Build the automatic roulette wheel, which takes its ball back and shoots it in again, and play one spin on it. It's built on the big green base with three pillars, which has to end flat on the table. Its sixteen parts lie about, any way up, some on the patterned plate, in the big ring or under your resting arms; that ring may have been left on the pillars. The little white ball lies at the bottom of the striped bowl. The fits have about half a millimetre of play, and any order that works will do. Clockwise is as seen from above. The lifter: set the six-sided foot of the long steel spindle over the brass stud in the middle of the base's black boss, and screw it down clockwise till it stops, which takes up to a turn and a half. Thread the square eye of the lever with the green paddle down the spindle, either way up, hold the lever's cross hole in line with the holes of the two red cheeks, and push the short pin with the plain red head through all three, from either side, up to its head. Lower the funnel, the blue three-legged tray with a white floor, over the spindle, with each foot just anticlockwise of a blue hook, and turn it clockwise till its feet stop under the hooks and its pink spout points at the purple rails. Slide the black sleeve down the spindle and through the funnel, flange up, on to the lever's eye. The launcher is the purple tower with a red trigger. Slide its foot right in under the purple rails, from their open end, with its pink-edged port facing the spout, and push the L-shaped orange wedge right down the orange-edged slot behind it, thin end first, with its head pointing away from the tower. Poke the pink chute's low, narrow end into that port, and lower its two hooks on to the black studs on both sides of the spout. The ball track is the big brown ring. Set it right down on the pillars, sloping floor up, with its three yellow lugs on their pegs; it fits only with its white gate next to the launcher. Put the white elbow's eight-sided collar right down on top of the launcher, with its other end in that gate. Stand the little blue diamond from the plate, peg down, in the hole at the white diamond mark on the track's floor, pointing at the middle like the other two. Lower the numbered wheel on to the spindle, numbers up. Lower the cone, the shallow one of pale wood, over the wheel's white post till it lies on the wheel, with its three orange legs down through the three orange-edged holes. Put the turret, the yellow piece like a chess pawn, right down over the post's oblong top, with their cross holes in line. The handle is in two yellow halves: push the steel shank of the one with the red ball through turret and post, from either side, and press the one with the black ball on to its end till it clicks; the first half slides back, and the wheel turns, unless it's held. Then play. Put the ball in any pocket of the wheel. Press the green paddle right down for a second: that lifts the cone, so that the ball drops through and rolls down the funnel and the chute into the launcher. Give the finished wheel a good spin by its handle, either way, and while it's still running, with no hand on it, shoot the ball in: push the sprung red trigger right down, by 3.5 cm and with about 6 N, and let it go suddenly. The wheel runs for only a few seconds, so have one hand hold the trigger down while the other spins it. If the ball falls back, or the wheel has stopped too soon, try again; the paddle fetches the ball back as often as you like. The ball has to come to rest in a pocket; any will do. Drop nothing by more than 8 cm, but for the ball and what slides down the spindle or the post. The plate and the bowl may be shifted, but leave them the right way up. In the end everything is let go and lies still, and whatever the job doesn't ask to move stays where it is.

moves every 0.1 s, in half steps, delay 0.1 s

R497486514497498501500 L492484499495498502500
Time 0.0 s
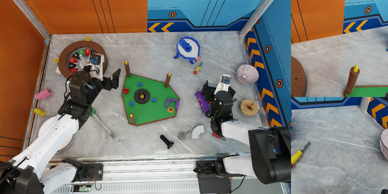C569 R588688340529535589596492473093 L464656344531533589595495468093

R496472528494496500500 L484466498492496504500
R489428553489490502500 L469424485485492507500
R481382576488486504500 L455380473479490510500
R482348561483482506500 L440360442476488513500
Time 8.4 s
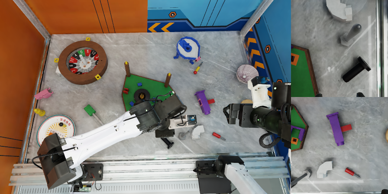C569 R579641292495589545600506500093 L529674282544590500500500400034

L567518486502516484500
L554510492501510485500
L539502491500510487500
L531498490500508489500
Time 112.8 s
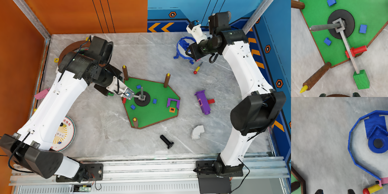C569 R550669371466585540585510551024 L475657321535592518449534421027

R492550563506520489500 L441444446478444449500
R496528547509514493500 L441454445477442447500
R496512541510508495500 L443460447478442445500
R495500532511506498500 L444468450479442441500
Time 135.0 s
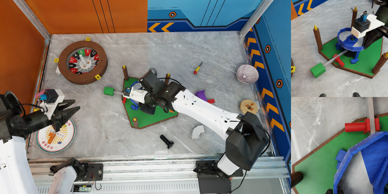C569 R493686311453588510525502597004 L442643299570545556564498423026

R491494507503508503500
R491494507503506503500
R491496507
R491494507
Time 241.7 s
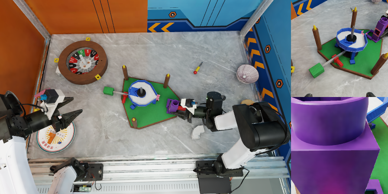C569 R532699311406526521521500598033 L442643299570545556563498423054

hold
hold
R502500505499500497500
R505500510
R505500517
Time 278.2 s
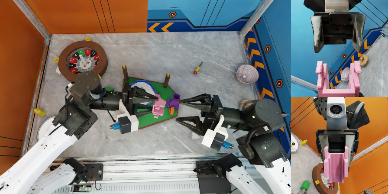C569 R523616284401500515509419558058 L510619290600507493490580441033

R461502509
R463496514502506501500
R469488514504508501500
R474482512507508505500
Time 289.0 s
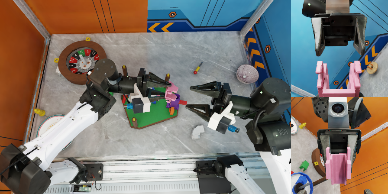C569 R530617295403510523505419558057 L520620301599498485493581442033

R469500514
R473498516502506501500
R477498515502506501500
R482498515504506501500
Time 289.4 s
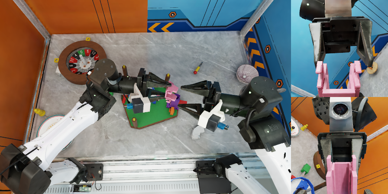C569 R524619296403511522504420560057 L520620301599498485493581442033

R484494513504506501500
R485496512
R485496512
R485496512
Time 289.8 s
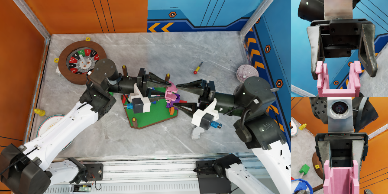C569 R521619297403511523505420560057 L520620301599498485493581442033

R490496509
R495494507
R501492504
R501492503
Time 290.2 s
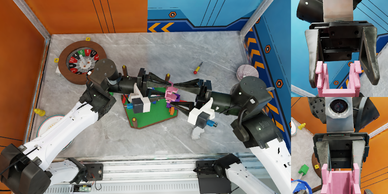C569 R520619298404512524505420560057 L520620301599498485493581442033

R501494503
R501492503
R501494503
R502496501
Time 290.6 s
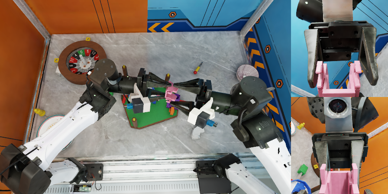C569 R520619298404511524506420559057 L520620301599498485493581442033

R500496500
R500498500502500501460
R500498500502500501460
R500498500500500500462
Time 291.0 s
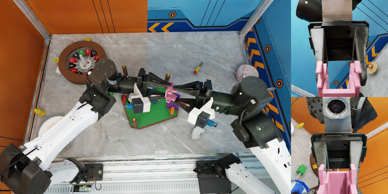C569 R520619298404511525506419558036 L520620301599498485493581442033

R500500500500500500467
R500500500500500500467
R500500500500500500467
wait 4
L500500500500500500516
L500500500500500500516
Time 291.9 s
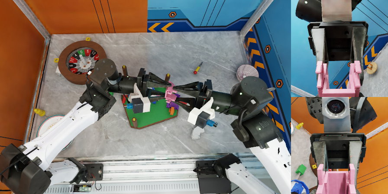C569 R520618298404511525506419558034 L520620301599498484493581442033

L500500500500500500515
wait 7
L487500502
L475502504
L461502507
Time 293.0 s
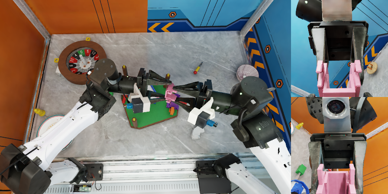C569 R520618298404511525506419558034 L519620301599498485493581442048

L457502501
L458504493
L462504486
L469502485
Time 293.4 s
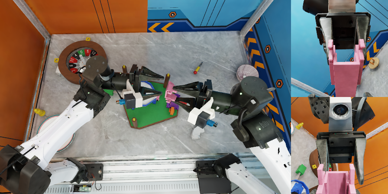C569 R520618298404511525506419558034 L514620305599498487494582442048

L474504484
L476506485495504502500
L473508486495504502500
L473508488
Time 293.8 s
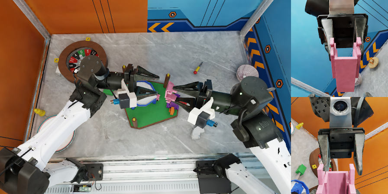C569 R520618298404511525506419558034 L511620305599497486494582443048

L479508488495504502500
L486508486495504502500
L493508485
L492508486
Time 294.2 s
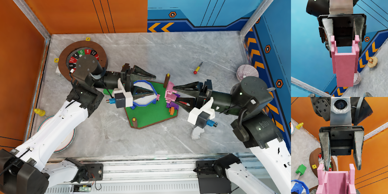C569 R520618298404511525506419558034 L508620305599498486494582443048

L492508486
L494508487
L495506490
L496504494
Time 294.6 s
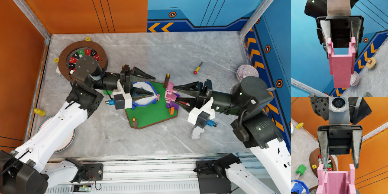C569 R520618298404511525506419558034 L508620304599498485493582443048

L498504499
L500504500
hold
hold
R498510510492502497490 L489504513495494502500
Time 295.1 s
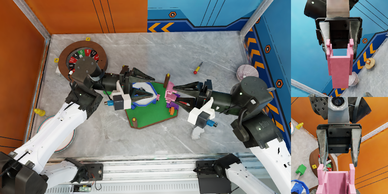C569 R520618298404511525506419558034 L508620303599498484493581442048

R494518521485504495490 L477506523492488504500
R487542548467512486490 L446514544482474508500
R482558568454518479490 L424522555474464514500
R478570577444522471490 L404532559464458517500
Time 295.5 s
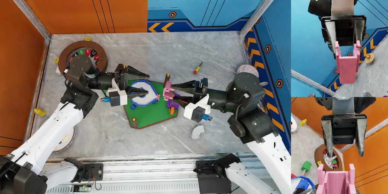C569 R518624303405517526504425566034 L502621308600500492495578437048

R478582577440524465490 L395540555459454519500
R484594569438526460490 L388550544453452519500
R489606560437526458490 L386556533451452518500
R498616546438526454490 L386556514448452515500
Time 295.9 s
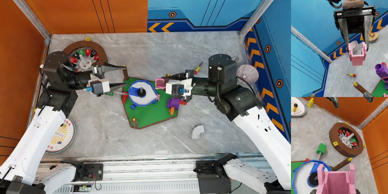C569 R514638316413542527501447585034 L483625317598509518509563423048

R503620537439526450490 L385558501447454512500
R510624525441524446490 L388560480445454510500
R513624516441522445490 L391562467442454508500
R519618505445518446490 L402560447439454503500
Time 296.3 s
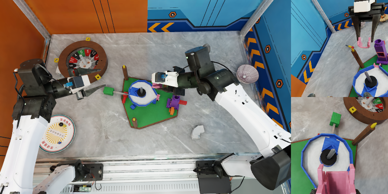C569 R513658324430569519502475597034 L463632318589521541529543415048

R523610496451516448490 L410560433436456500500
R524588487465512462490 L426556418436458496500
R519570483476508472490 L437552409437460492500
R518548481487504484490 L462540418448470492500
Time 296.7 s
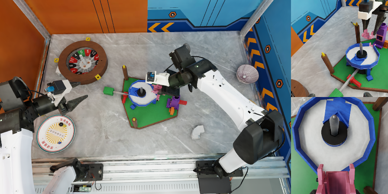C569 R515675325449586507506495600034 L446638309575535556554518417048

R518544481491502490490 L480530433458480491500
R523544472491500495490 L497520456473492492500
R527534472492500497490 L502512477484500496500
R523516477 L504504489494504498500
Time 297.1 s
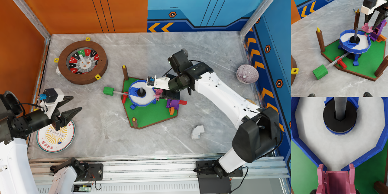C569 R518682323454589504507500600034 L442643300569544558565499424048

R518504479 L504500495
R515502482
R512500485
R509498486
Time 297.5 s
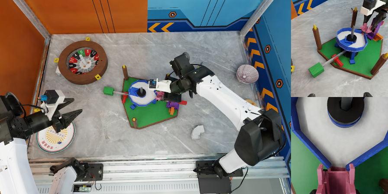C569 R519684322454589504508499600034 L442643298569545557564497423048

R509498486 L499496504
R509498486 L499494504
R507498486 L499492502
R504496489 L502494501
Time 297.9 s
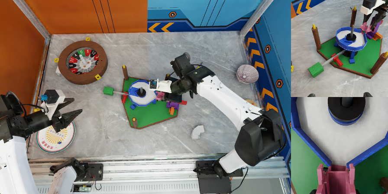C569 R520684321454589504508499600034 L442644299570545556563497423048

R501494492
R498494495
R497494497
R496494499
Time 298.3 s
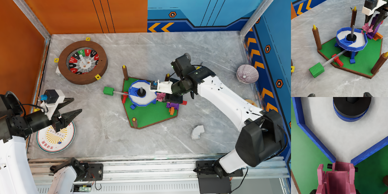C569 R521684320455589503507500600034 L442643299570545556563498423048

R498496499
hold
hold
hold
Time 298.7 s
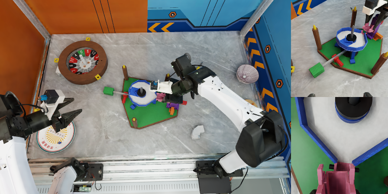C569 R520684320454589502507501600034 L442643299570545556563498423048

hold
R505502504501500498508
R509504503503500497500
R511504504
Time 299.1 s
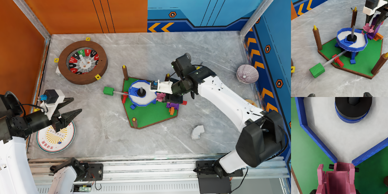C569 R520684320454589502507501600034 L442643299570544556564498423048

R510506502
R510506502
R508508501
R506506502
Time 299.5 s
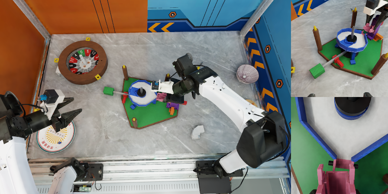C569 R522684320454589503507500600034 L442643299570544556563498423048

R506506502
R503504503
R503504503
R503504503
R503504503
R503504503
R502502505
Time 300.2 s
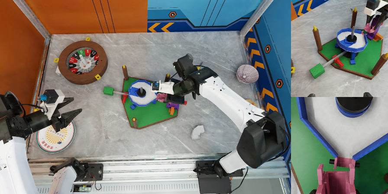C569 R522684319454589503506500600034 L442643299570544556563498423048

R502500505
R501500503
R500500500
R499500496
R498500493
R498502493
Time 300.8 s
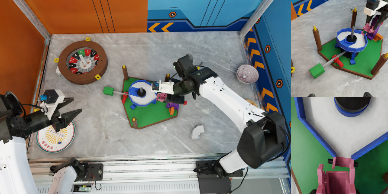C569 R522684320455589504507499600034 L442643299570544556563498423048

R499502496499504497500
R501502498499510497500
R504504501497518497500
R507506505498528495500
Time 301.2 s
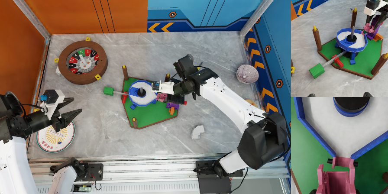C569 R522684320454589505508499600034 L442643299570544556563498423048

R507508505495526490500
R509510503495522485500
R510510502495514485500
R510508502496510488500
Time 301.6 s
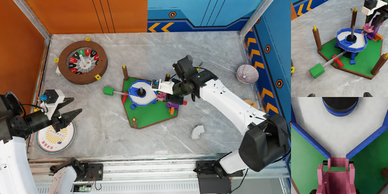C569 R522685320456589509517499599034 L442643299570544556563498423048

R509508499495508490500
R509506499495506492500
R507506498495506492500
R507506498494506494500
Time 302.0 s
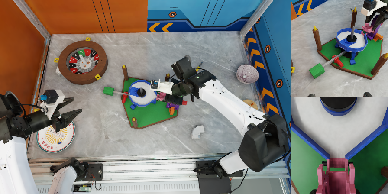C569 R522685321458590510518498598034 L442643299570544556563498423048

R508508496494504494500
R508510496495502496500
R505510498
R505510498
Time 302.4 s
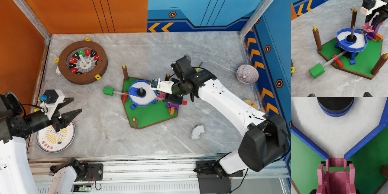C569 R522684321459590510520498598034 L442643299570544556563498423048

R505510498
R505508498
R505506498
R503506497
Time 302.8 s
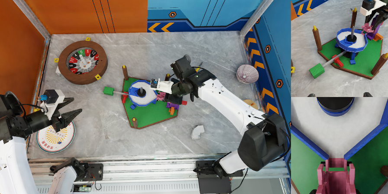C569 R522685321459591509520499598034 L442643299570544556563498423048

R503504497
R503504497
R503504497
R503504497
R503504497
R503504497
R503504497
R503504497
R503504497
R503504497
R503502497
R501502496500494500500
R499500496499490502500
R495496496501480504500
R491492497500472506500
R492490499500478506500
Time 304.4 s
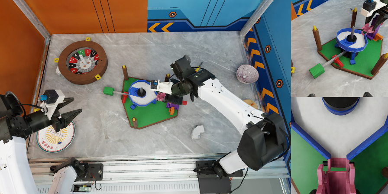C569 R522685320459591507515499599034 L442643299570544556563498423048

R491486501500484506500
R492486504502492505500
R492486505502494505500
R492486505502496505500
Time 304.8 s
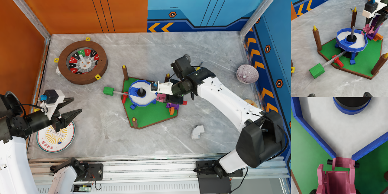C569 R522686320458591504508499600034 L442643299570544556563498423048

R492486505502498505500
R491486507502498505500
R493488508502500505500
R493488508502500505500
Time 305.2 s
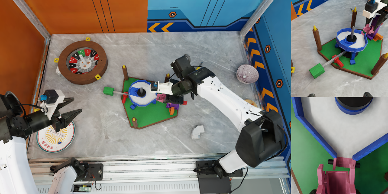C569 R522685319458591503507500600034 L442643299570544556563498423048

R493488508504500506500
R493490508504500506500
R493490508505500504500
R494490506505500504500
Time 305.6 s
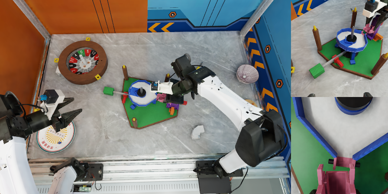C569 R522685319458591502507501600034 L442643299570544556563498423048

R494492506
R494492504
R494492504
R494492504
R494492504
R494492504
R494492504
R494494504
R494494504
R494494504
R497494503
R497494501
R497496501
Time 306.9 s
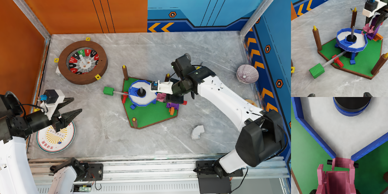C569 R522685320457590503507500600034 L442643299570544556563498423048

R497498501
hold
hold
R499502496
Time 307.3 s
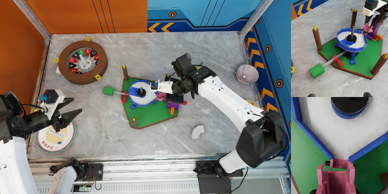C569 R521684320456590504507499600034 L442643299570544556563498423048

R499502496
R501502496
R501502496
R505504498
R508504496
R508506496
R508504496
R506506496
R506506496
R506506494
R506506494
R506506496
R505506493
R505508493
R504508495
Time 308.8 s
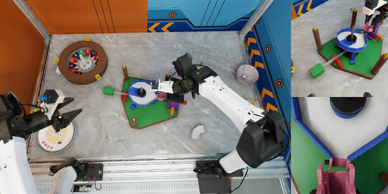C569 R522684321456590505507498600034 L442643299570544556563498423048

R503508497
R503506499
R503506499
R503506499
R503506499
R503506499
R503506499
R503506499
R503506499
R503506499
R503506499
R503506499
R503506499
R503506499
R503506499
R503504499
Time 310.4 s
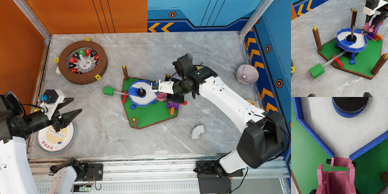C569 R522684320456590504507499600034 L442643299570544556563498423048

R499504496
R498504493
R498504493
R499504491
R500504494499504497500
R502504494499508497500
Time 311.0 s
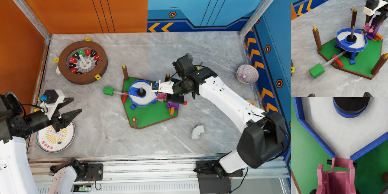C569 R522684320455589504507499600034 L442643299570544556563498423048

R505506498498518495500
R509506499499526491500
R509508499498524487500
R511508500497520484500
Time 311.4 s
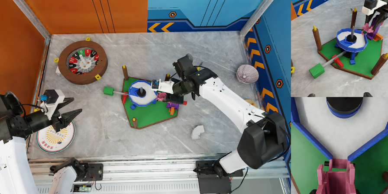C569 R522684321455589506514500599034 L442643299570544556563498423048

R511508500499514485500
R511506500498508487500
R510504497500506489500
R508504496500504489500
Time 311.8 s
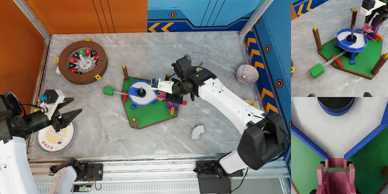C569 R522685321457590508519500598034 L442643299570544556563498423048

R505502498499504491500
R508502496499504491500
R507502498501502492500
R506502496501502492500
R502500494500496494500
R499498491501490498500
R495494492503480499500
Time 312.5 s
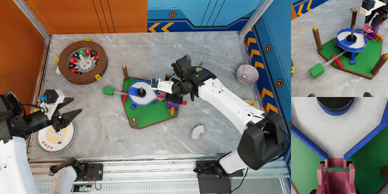C569 R522685321458590508519500598034 L442643299570544556563498423048

R491490495502472501500
R493492495500478500500
R494492498500486500500
R497492497500492500500
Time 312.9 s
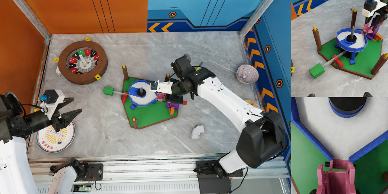C569 R521685320457590505509499600034 L442643299570544556563498423048

R498492499
R497492501
R497492501
R497492501
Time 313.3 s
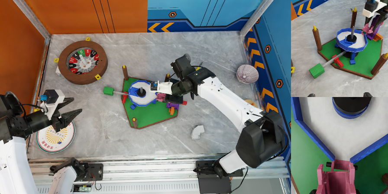C569 R521685320457590504507498600034 L442643299570544556563498423048

R497492501
R497492503
R496494505
R493492508
